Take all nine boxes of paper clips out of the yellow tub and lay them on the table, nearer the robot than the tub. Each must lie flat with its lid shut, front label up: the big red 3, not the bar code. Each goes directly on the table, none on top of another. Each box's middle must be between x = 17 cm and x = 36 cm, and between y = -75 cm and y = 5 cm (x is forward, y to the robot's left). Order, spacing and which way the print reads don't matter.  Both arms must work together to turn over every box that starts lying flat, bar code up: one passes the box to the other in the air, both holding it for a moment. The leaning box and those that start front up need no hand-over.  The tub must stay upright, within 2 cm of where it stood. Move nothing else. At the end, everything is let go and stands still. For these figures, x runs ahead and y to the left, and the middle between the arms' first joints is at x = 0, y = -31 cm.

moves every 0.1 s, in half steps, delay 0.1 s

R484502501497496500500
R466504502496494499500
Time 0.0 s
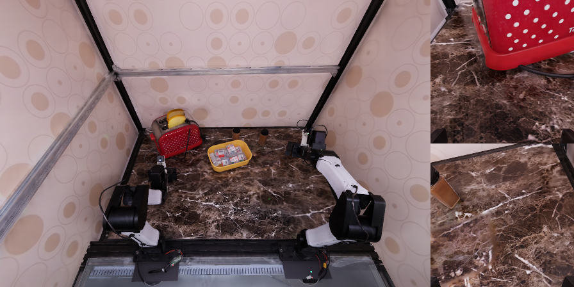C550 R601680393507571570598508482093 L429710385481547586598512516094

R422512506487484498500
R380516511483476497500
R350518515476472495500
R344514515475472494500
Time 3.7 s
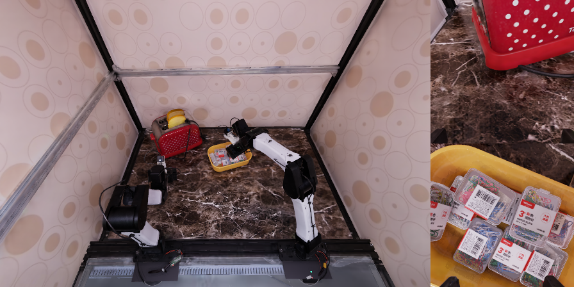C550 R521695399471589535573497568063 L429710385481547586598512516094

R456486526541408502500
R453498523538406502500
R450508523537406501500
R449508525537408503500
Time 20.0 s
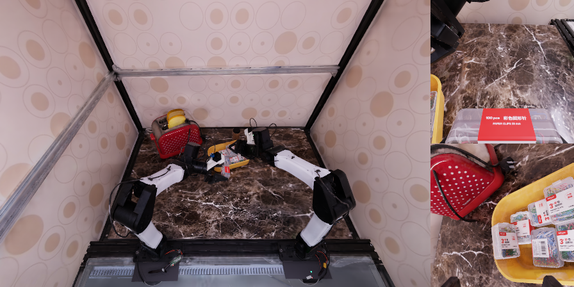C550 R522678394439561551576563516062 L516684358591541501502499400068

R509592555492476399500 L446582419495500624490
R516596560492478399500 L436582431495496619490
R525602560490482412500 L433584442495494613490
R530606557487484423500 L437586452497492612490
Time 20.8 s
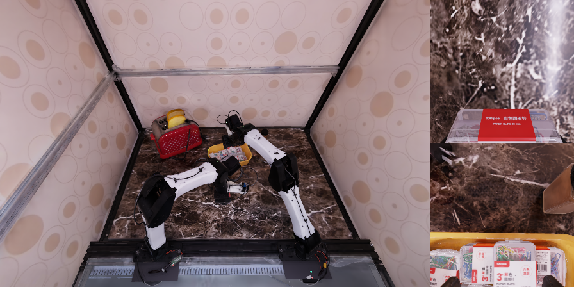C550 R518698418481587546595504532062 L512710339513599498496499400068

R520522492492500491500 L459556501502490525490
R517524492492502491500 L466546502501492516490
R517526492490502493500 L476538501500494511490
R516526490490502493500 L479534498500494508490
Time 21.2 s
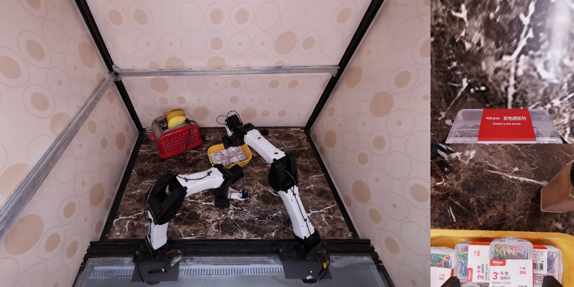C550 R518699418483587545594502533062 L508718338501600500498500400068

R514524492492502494500 L479532498498494510490
R510520493493502496500 L477532497497496508490
R506512494 L477526497497496508490
R501508496 L476518495496496510490
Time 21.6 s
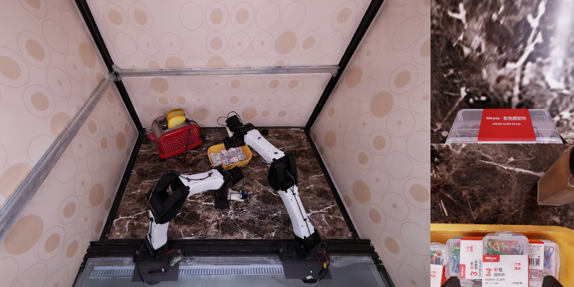C550 R520701417485589542595500532062 L509722339502600501498501400068

R500502500 L477512494496496510490
L477510494496496510490
L476510495496496510490
L477508494496496510490
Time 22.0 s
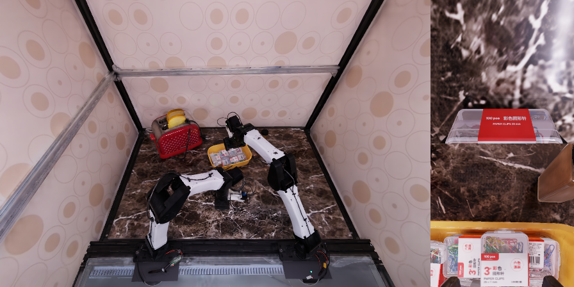C550 R520702416486590542595500532062 L509723339502600501498501400068

L477508494496496510490
R499496501 L477506494497496508490
L483504494498498507490
L487502496
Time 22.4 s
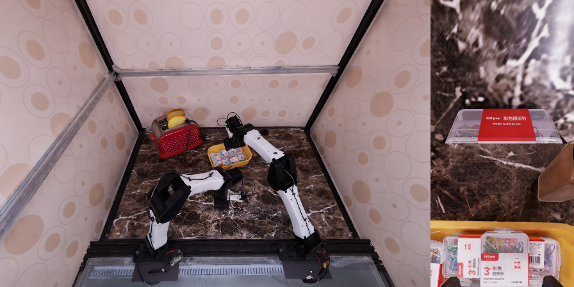C550 R520702416486590541595500532062 L507724339499600500500500400068

L496498499
hold
hold
hold
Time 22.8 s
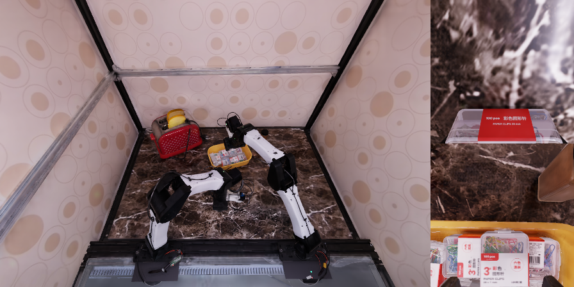C550 R520702416486590541595500532062 L505724338497600500500500400068

hold
R500504500 L501496499499500499523
R501510501 L500492500499500499523
R504526501497500497500 L500480500500500500520
R507542499494500497500 L501466501
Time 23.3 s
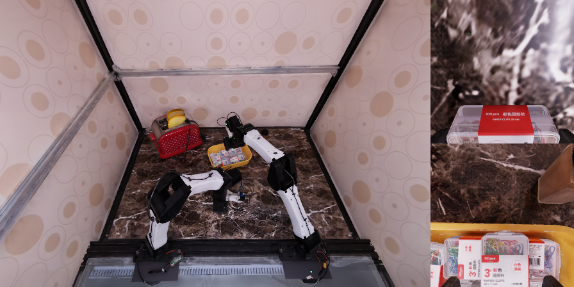C550 R520702417485589542595500532062 L505724338497600499500499400089

R507548499493500496500 L503436503
R506552497494500497500 L507410507503500494500
R504548496494500497500 L506400509504500493500
R503544494 L484402510503500486500
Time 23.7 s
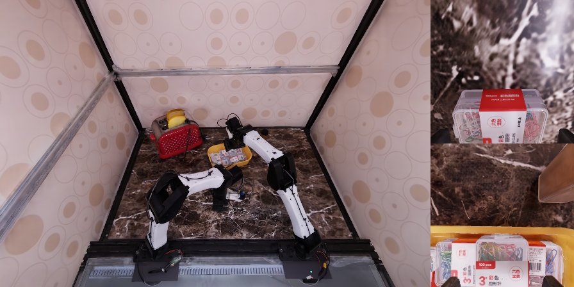C550 R521706417486590541595500532062 L505718338496600498500498400089

R501536496 L459410509500500483500
R501536496 L446416508499502479500
R501534496 L438432508498506475500
R500528497 L432450502498510472500
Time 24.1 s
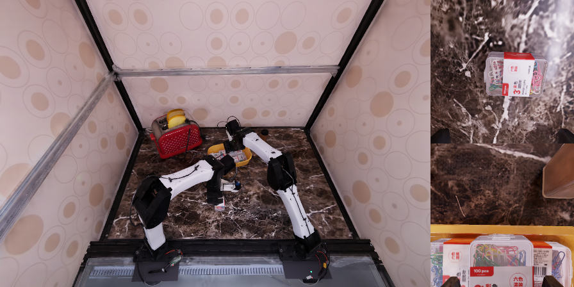C550 R521710417487591540595500532062 L499705342503600501505501400089

R500526497 L433464503496512470500
R503526494 L436466506499512467500
R504524493 L443464510501514463500
R504522493 L448464509502516462500
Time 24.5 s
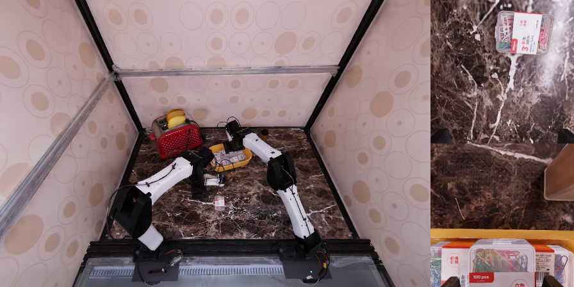C550 R521711418486590541595500532062 L485699344515599500507498400089

R504520493 L475470502502516470500
R504520493 L484474498503518475500
R503516494 L489478497502518476500
R501508496 L480476500502514476500
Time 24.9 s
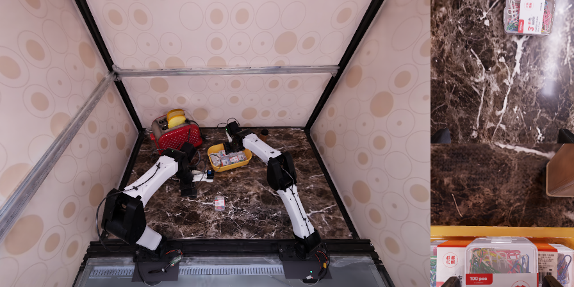C550 R521713417487591540595500532062 L477696346526597499506498400089

R500504500 L482476501503512477500
R501504499 L489476497505512479500
L496478496505512482500
L503480494504510485500
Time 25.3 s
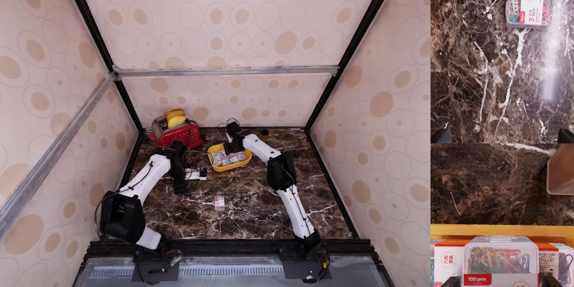C550 R521713417487591540595500532062 L472695347532595499505497400089

L504482496504510485500
L503480497504510485500
L497480500504508485500
L497478500504508485500
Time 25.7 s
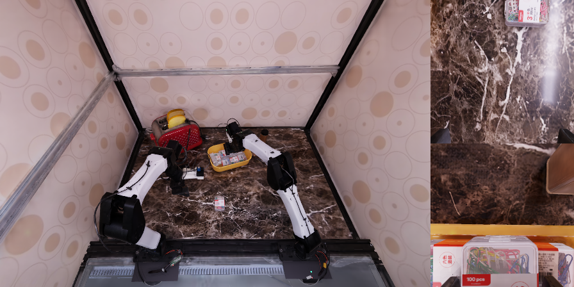C550 R521713417487591540595500532062 L470694347535594498504497400089

L504480499504508485500
L510480499504508487500
L514482500506508489500
L514482500506506489500
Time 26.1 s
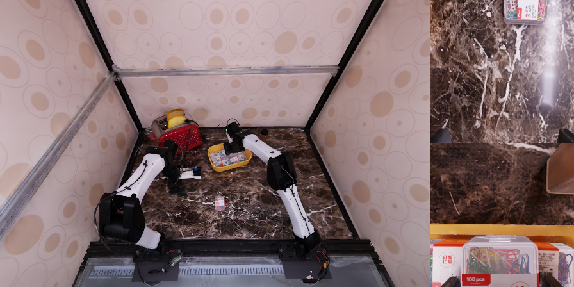C550 R521713417487591540595500532062 L468694347537593497503496400089

L513482502506506489500
L513482502506506492500
L510484502506504492500
L508486503506502494500
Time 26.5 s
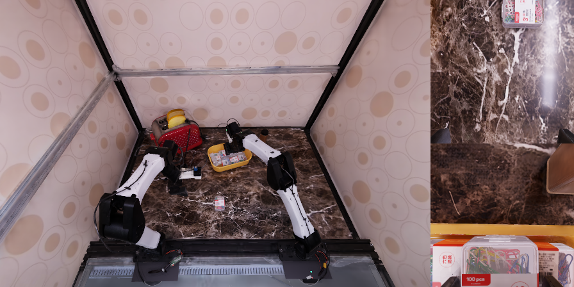C550 R521713417487591540595499532062 L469693347540592497501496400089

L506488503
L504494504
L501498504
hold
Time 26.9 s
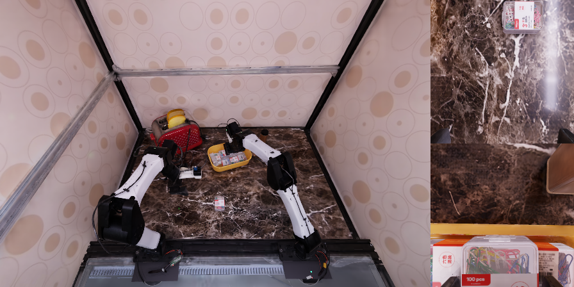C550 R521713417487591540595499532062 L470691347542591499500498400089

hold
R499500499500500500460
R499500499500500500460
R500500500500500500460
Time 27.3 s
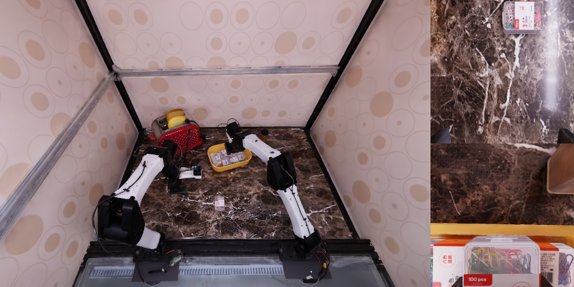C550 R521713417487591540595500532048 L470691347542591499500498400089

R500500500500500500460
R499500499500500500460
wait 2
R500488500
R500474500
R499448499504500501490
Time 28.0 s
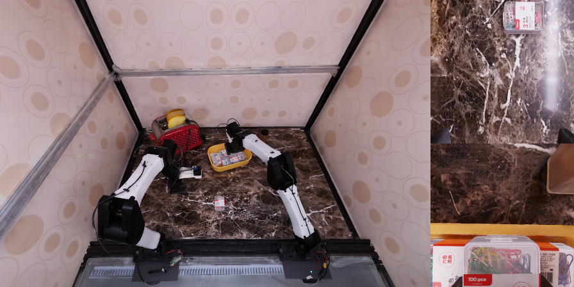C550 R521713417487591540595500532048 L470691347542591499500499400089

R497424500510498504490
R500382489518500510490
R506340475528502515490
R542338440527508513490
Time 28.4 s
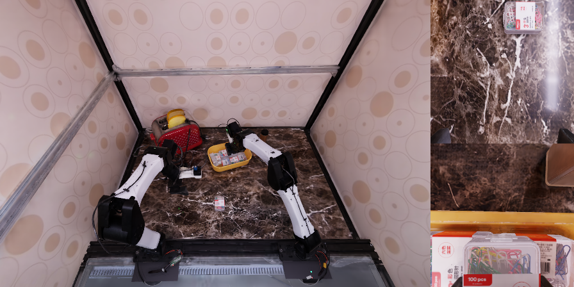C550 R523712414488592538595499532048 L470691347542591499500499400089

R573350421527516513490
R599394407518520510490
R609432406513524507490
R617456408508526503490
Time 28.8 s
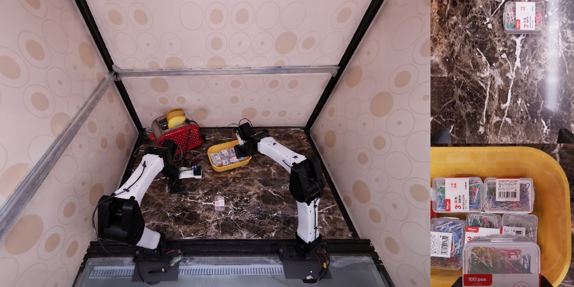C550 R535697397487590541596501528048 L470691347542591499500499400089

R619462407507526502490
R617458406510526502490
R617456403510526502490
R617466403510526502490
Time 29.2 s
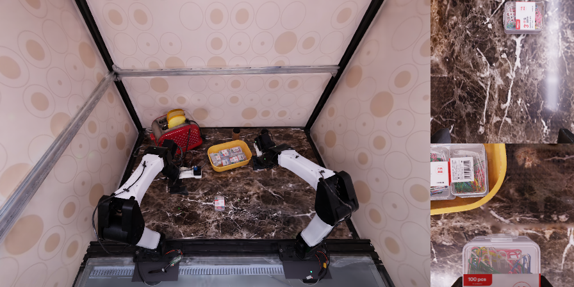C550 R555697378493592539599500517048 L470691347542591499500499400089

R618480400507524499490
R595536417504518499490
R572582436503514497490
R536602471504506499490
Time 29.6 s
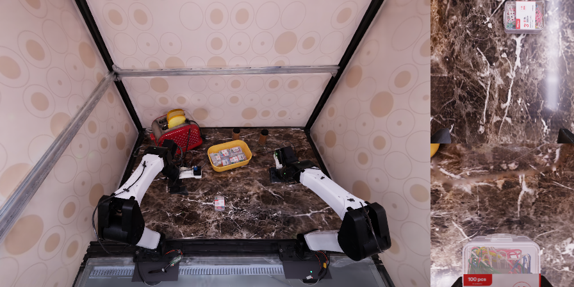C550 R573700361499592539600500504048 L470691347542591499500499400089

R511592503510502502490
R497550534520498503490
R492528544524498505490
R492508541521500505490
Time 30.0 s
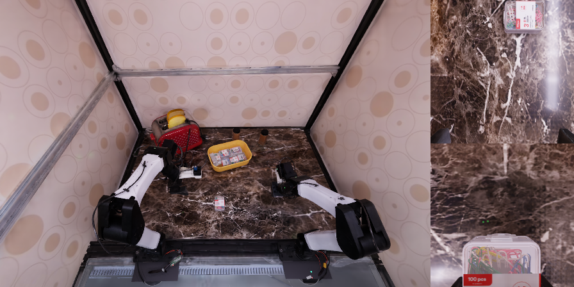C550 R577718355501594534600498502048 L470691347542591499500499400089

R492502535518500505490
R494502528514500503490
R497506520510500502490
R497506511507500502490
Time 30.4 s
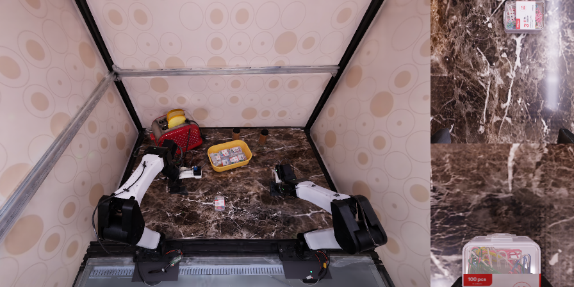C550 R576720358500591541600499502049 L470691347542591499500499400089

R500506506
R501504501
R501504499
R500506497
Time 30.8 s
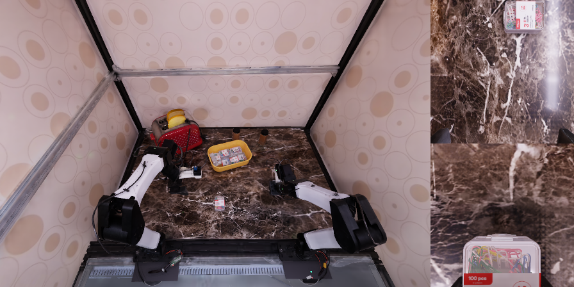C550 R576720360500590543600499502048 L470691347542591499500499400089

R500506497
R500504497
R500506497
R500494497497500500533
R500482500499500501533
R500468500497500500529
